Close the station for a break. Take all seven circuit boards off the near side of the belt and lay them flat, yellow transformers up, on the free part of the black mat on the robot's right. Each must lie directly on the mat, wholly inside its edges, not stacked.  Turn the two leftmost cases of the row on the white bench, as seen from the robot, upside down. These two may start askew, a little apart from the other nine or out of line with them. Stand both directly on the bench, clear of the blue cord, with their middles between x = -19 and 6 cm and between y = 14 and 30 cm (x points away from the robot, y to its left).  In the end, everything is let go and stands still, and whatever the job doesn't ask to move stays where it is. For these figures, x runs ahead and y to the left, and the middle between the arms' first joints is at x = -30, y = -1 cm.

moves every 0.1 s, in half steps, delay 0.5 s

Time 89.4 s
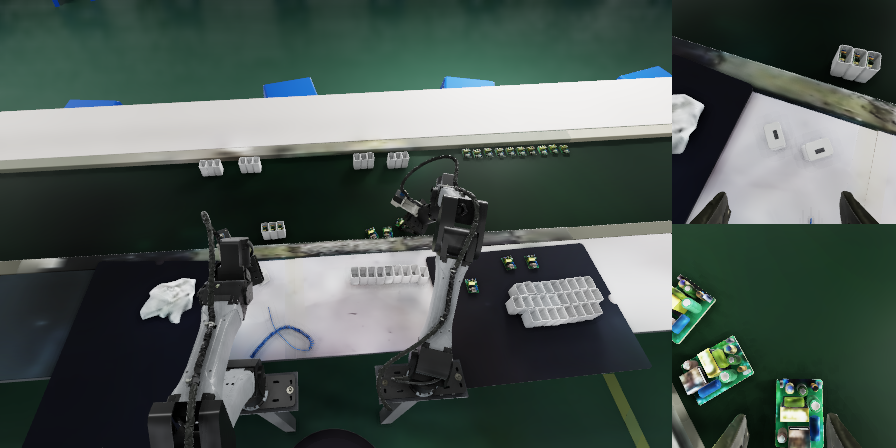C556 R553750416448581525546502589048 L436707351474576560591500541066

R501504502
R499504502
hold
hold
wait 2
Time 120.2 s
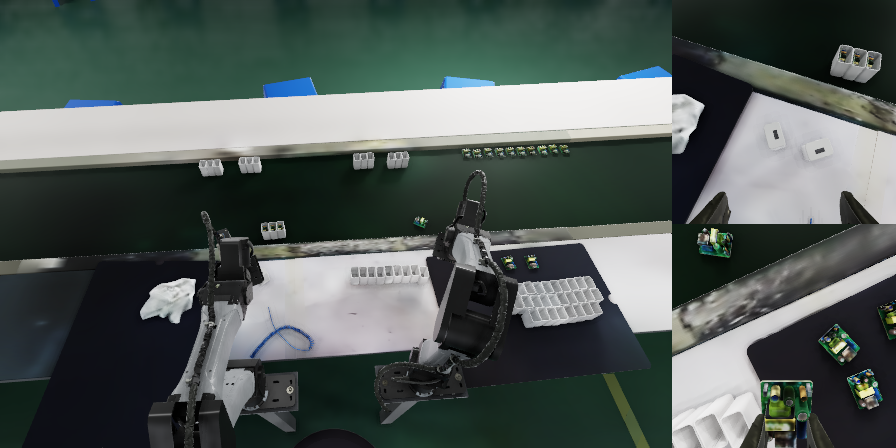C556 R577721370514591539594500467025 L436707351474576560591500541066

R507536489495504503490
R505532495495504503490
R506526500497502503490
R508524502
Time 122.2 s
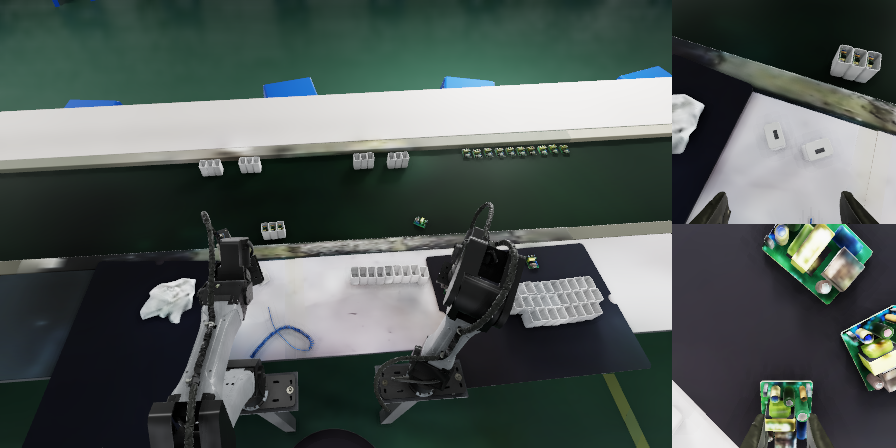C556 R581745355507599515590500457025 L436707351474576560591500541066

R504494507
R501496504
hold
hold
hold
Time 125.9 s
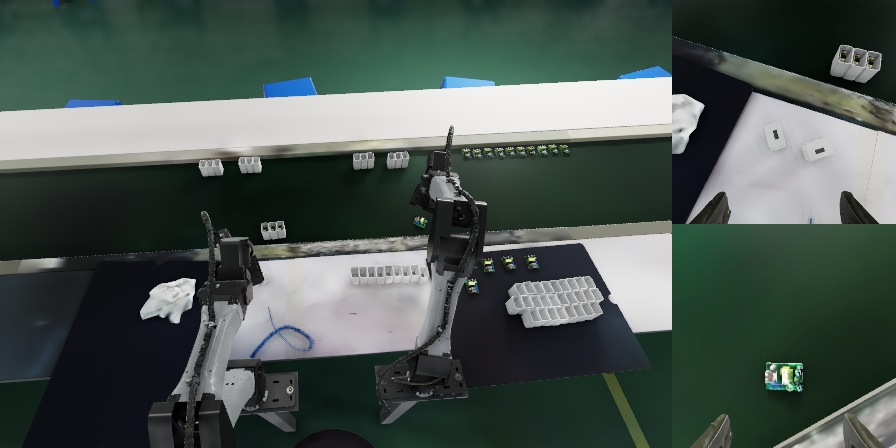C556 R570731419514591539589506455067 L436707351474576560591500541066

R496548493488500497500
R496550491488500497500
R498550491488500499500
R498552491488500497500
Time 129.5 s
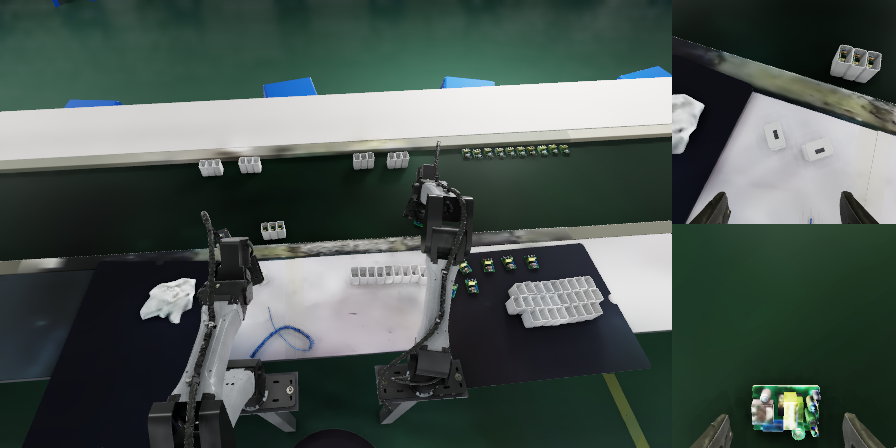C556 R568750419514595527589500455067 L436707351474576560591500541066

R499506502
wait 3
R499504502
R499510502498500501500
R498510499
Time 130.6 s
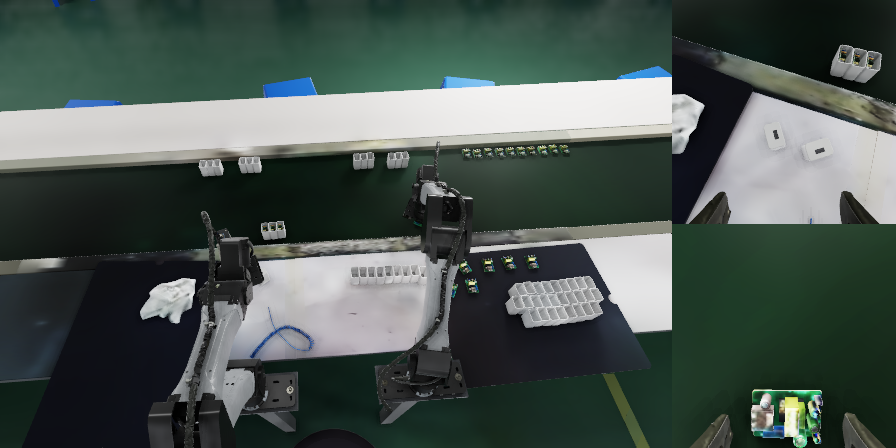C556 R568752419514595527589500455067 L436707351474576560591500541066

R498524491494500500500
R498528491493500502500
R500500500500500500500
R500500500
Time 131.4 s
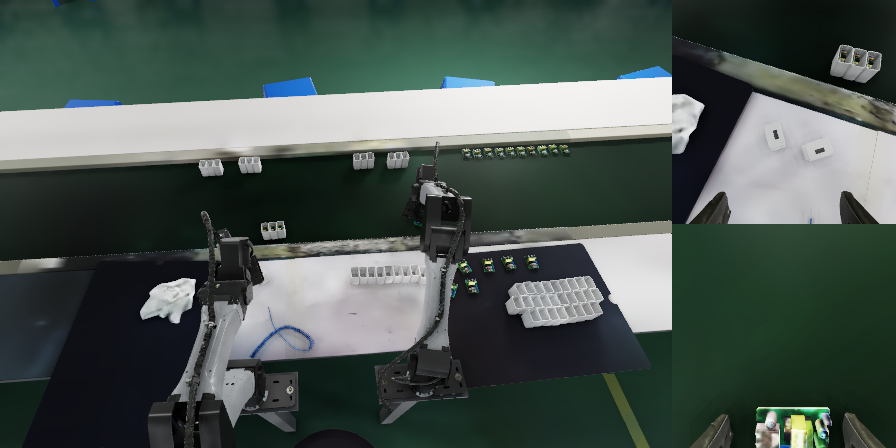C556 R568753421514595528589500455067 L436707351474576560591500541066

R499502496498500499460
R500504494498500499460
R500502494498500499460
R502502494498500499460
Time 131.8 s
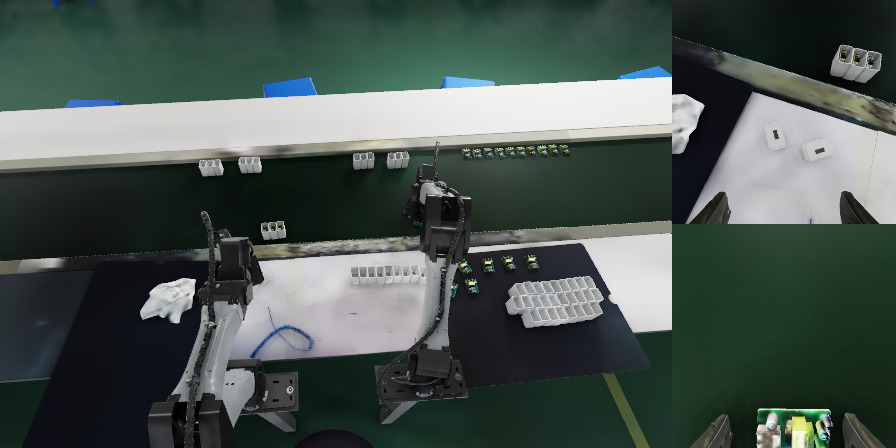C556 R568753422514595528589500455058 L436707351474576560591500541066

R501462502506500500490
R503422511515500498490
R503384505521502497490
R506344502530506497490
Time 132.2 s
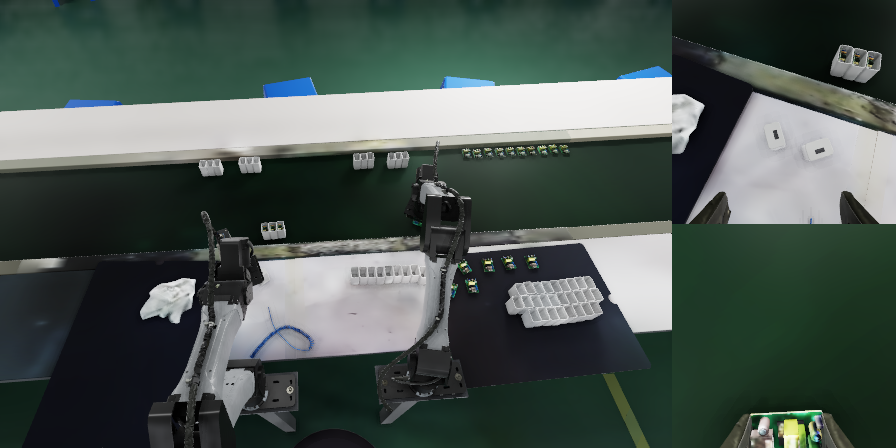C556 R568753422514595529589501455041 L436707351474576560591500541066

R518346488530512497490
R526372472525516498490
R536418450516522500490
R545452433510526501490
R544464429508526500490
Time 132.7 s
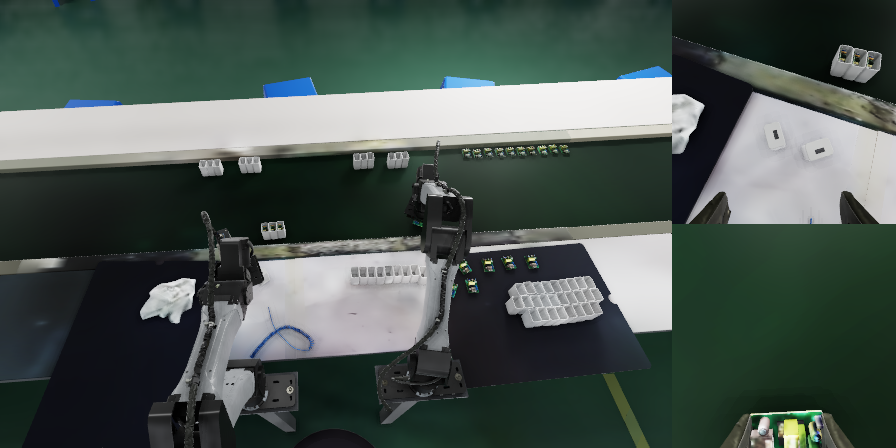C556 R568748420514594530589501455041 L436707351474576560591500541066

R541460432511526499490
R539454438515526498490
R539454440515526498490
R537460437515528498490
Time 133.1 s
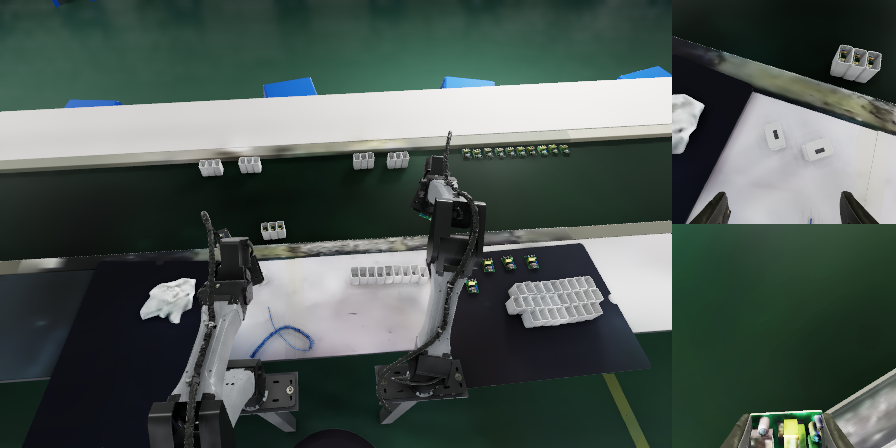C556 R570733414516591537587505451041 L436707351474576560591500541066

R535468437513528497490
R532476434511528497490
R530480433511526497490
R527490439509526496490
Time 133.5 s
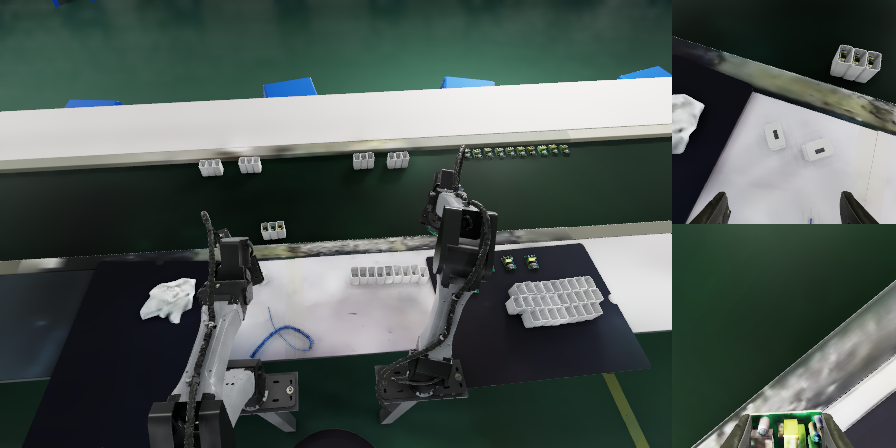C556 R575733400518593533581505442041 L436707351474576560591500541066

R526498443507524498490
R519508458505520497490
R517514467501518498490
R514502485503512497490
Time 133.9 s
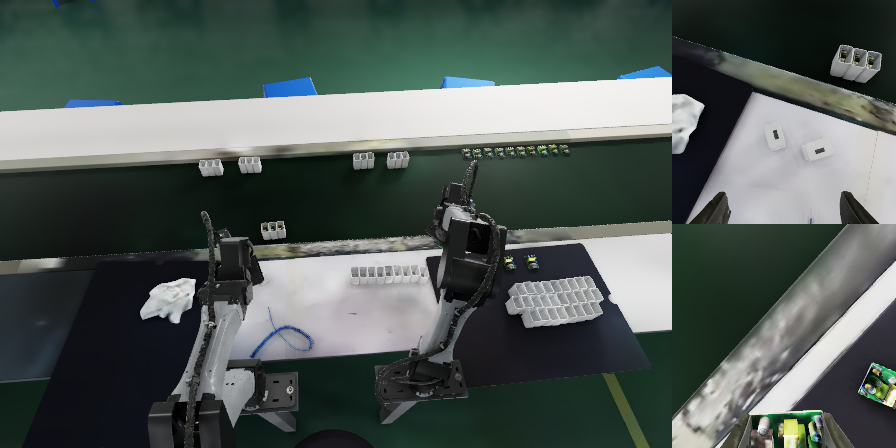C556 R579733388521593531574505433041 L436707351474576560591500541066

R514506495503510497490
R512514493499508498490
R511516490496508499490
R509522488494508498490
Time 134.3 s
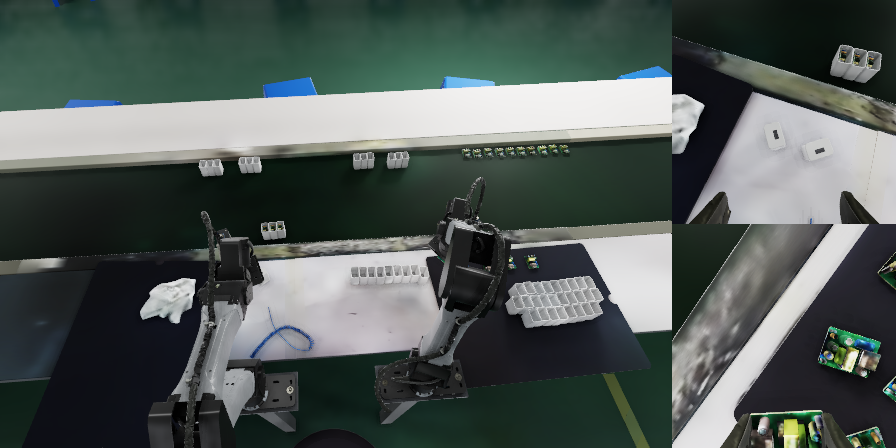C556 R580737377523594526568504427041 L436707351474576560591500541066

R511520490494508498490
R510516492496506499490
R510514494496506499490
R511510499499506498490
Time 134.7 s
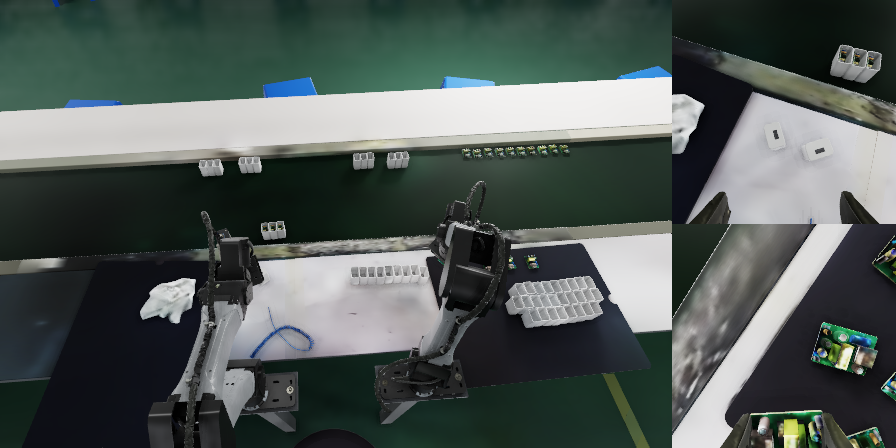C556 R581739376523594525566504425041 L436707351474576560591500541066

R510508501499506498490
R512508503499506498490
R513506506499506498490
R513500507501506496490
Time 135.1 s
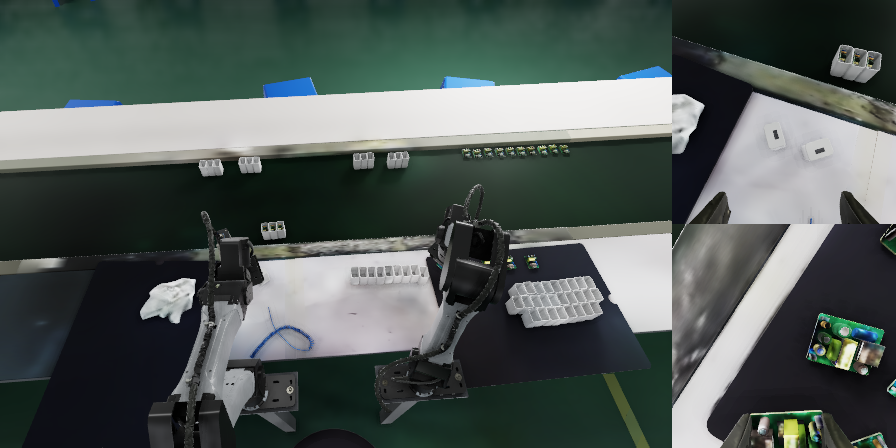C556 R580743375522595521566502425041 L436707351474576560591500541066

R514494510503506497490
R513492507503506497490
R513492507503506497490
R513492507503506495515
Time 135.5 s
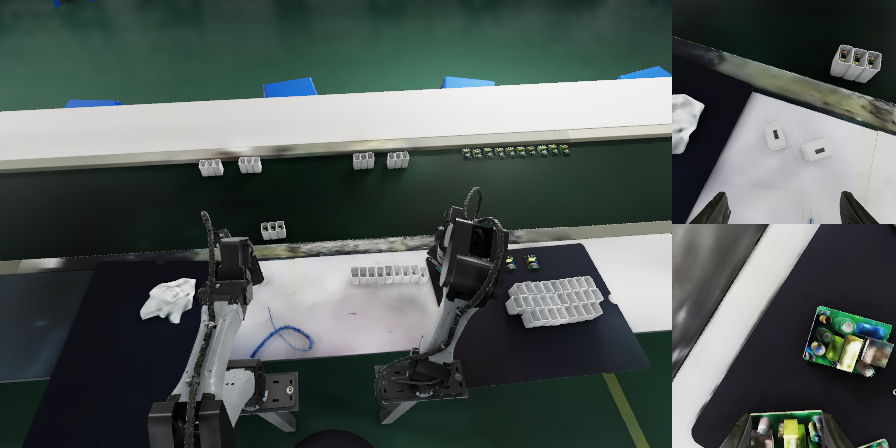C556 R580746373521596518566500424041 L436707351474576560591500541066

R513492507503506495515
R513492507503504497514
R509492506
R505496503
hold
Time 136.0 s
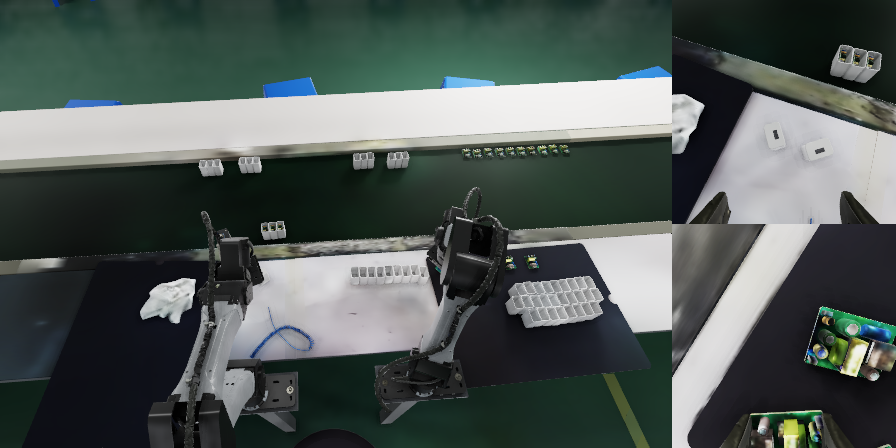C556 R580747374521596517565499424041 L436707351474576560591500541066

hold
hold
hold
hold
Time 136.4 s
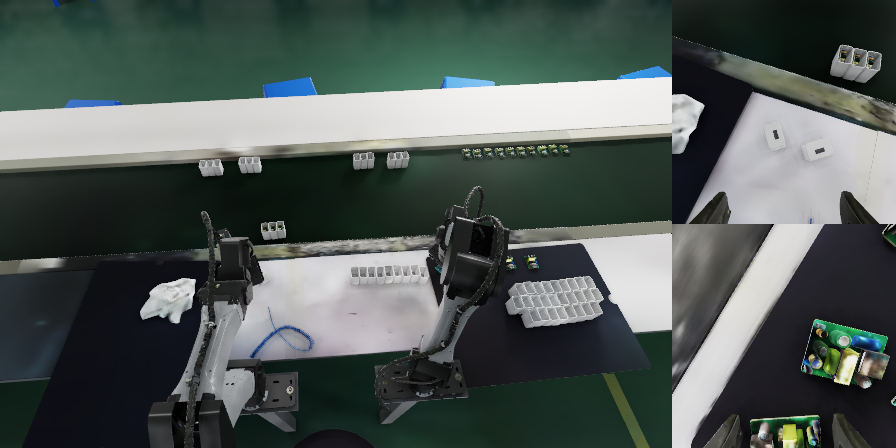C556 R582746375523596518564499423055 L436707351474576560591500541066

R498466499
R498434499
R498392499
R499360502
R504352491
R509362473
R518392455491500504500
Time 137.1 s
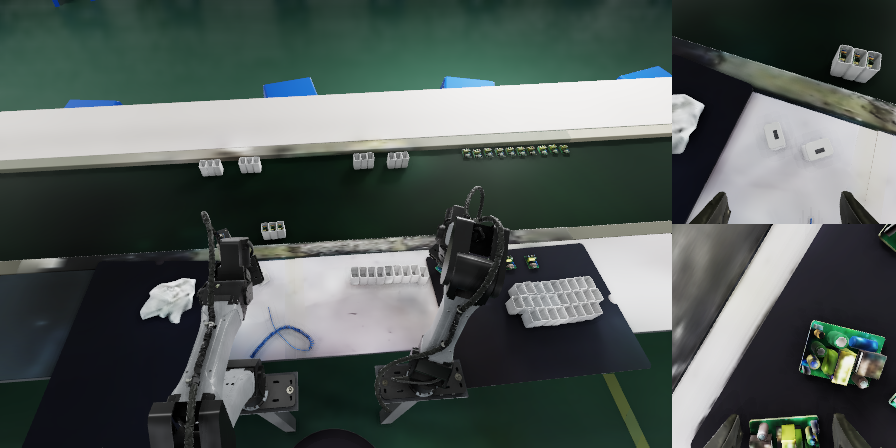C556 R582745374523596517564499423055 L436707351474576560591500541066

R523412446489498503500
R510446455488496505500
R496470468491494504500
R488484482495494505500
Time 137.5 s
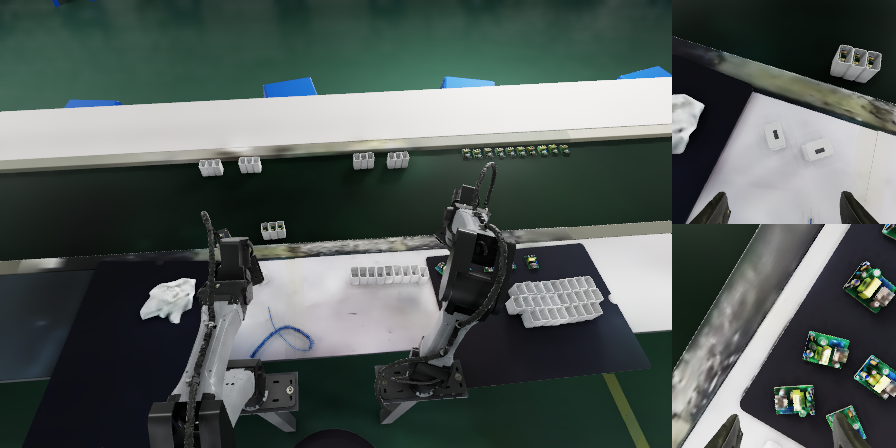C556 R584725378525594523563502423055 L436707351474576560591500541066

R489488487497494503500
R489486493499494502500
R491486496501494502500
R492486498
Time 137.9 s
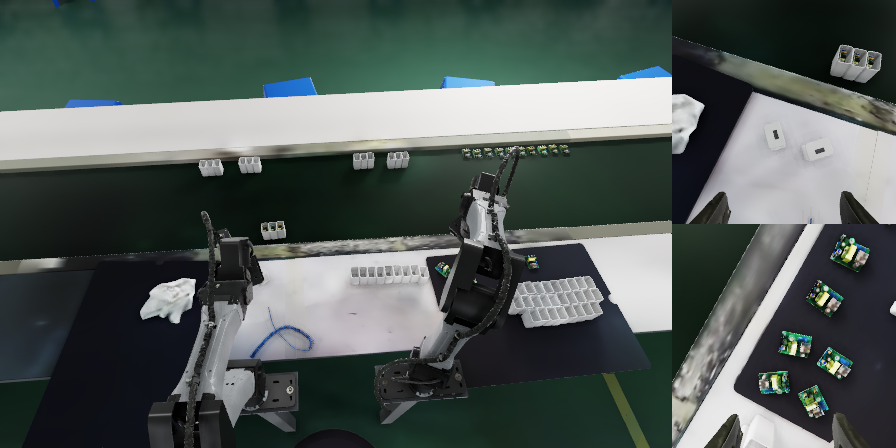C556 R588713374525595519561500421055 L436707351474576560591500541066

R494488500
R496492501
hold
hold
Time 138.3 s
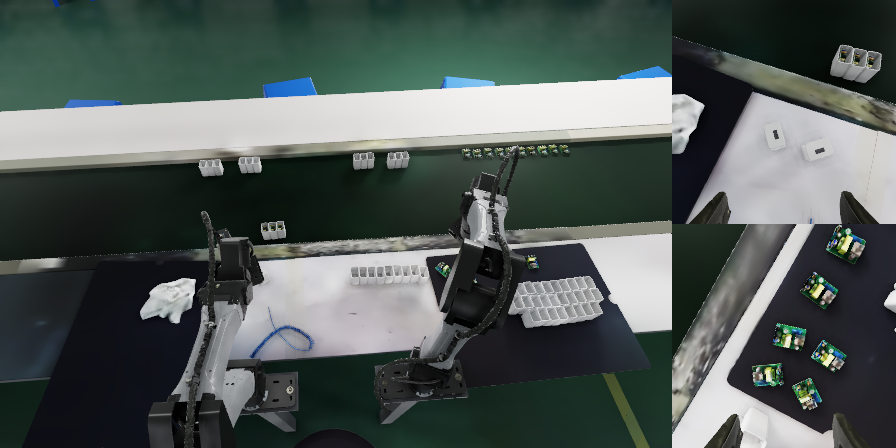C556 R588713372524596517562498422055 L436707351474576560591500541066

hold
hold
hold
hold
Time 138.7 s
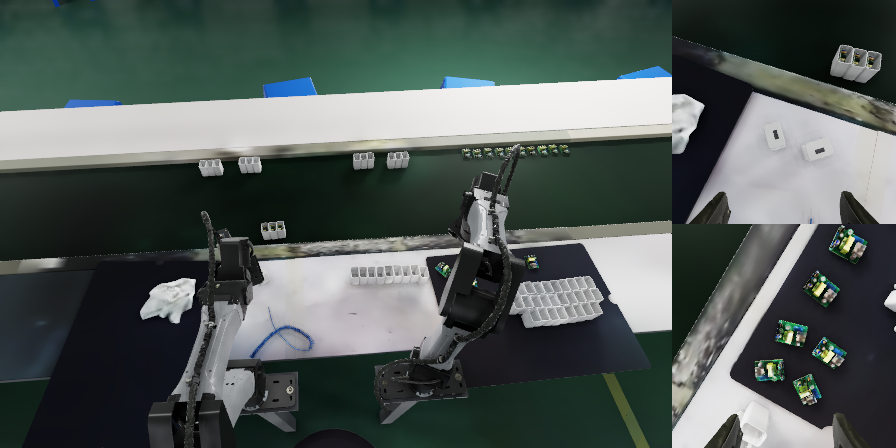C556 R587711372523596518564499423055 L436707351474576560591500541066

hold
hold
hold
hold
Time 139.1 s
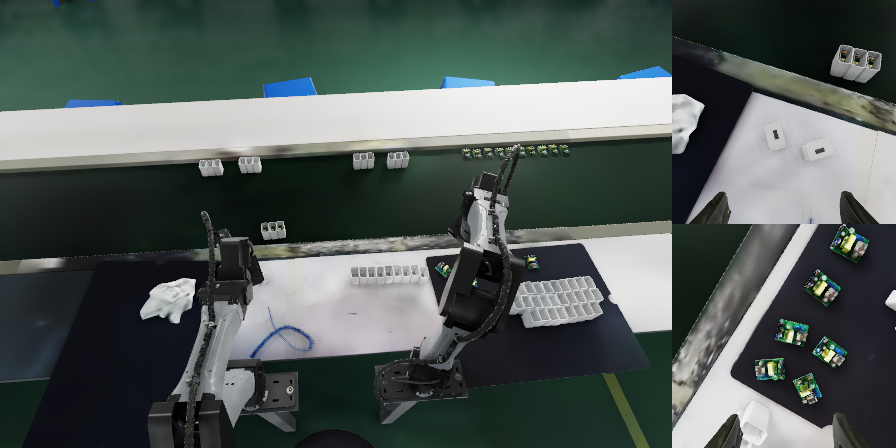C556 R587711372523596518564499423055 L436707351474576560591500541066

hold
hold
hold
hold
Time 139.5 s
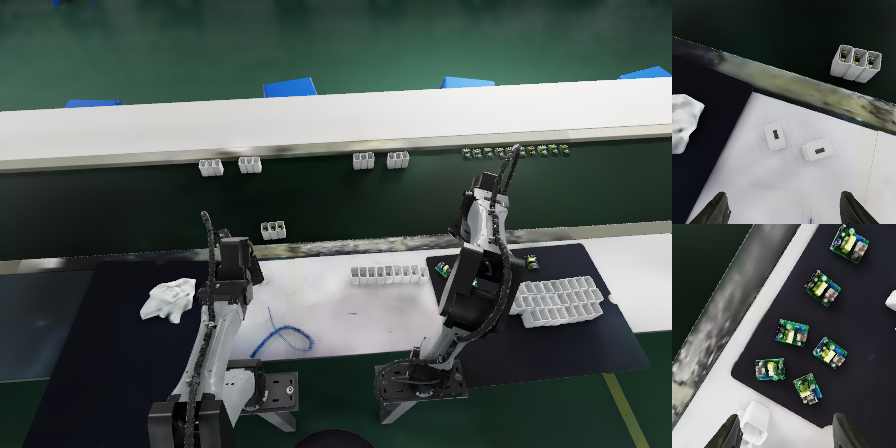C556 R587711372523596518564499423055 L436707351474576560591500541066

done
